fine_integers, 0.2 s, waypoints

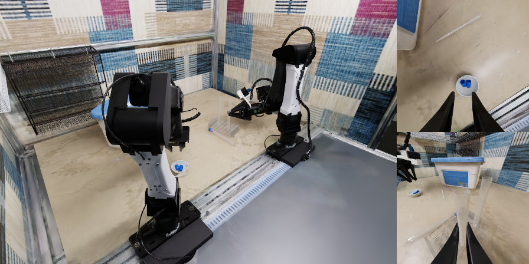R 271 -240 87, 58 80 -15, 81 -58 -1, 13. L 197 131 96, 22 -18 -96, -64 -77 0, 31. Camera -327 460 564, 65 -54 -54, -64 -77 0
27079,-23959,8652,-17932,-9078,-15337,1329,19682,13147,9553,28364,-10273,4170,3052

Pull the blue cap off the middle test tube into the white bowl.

27079,-23959,8652,-17922,-9117,-15362,0,18437,14177,12998,28463,-10301,3790,3418
